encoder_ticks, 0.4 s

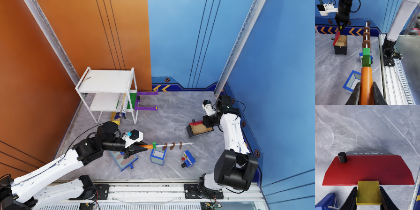R joints -14 84 74 -58 -13 -27, 328 -353 180, 41 11 -90, 26 -97 0, 32. L joints -49 59 49 -17 36 15, 139 -4 267, 5 -93 -37, -100 -6 2, 18. Camera -125 -63 879, 64 0 -76, -1 -100 -1
1887,3000,2887,1385,1905,1736,32,1496,2715,2603,1858,2460,2216,18

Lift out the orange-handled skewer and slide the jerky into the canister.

1839,2926,2742,1548,1817,1702,0,1694,2611,2558,1671,2521,2355,0
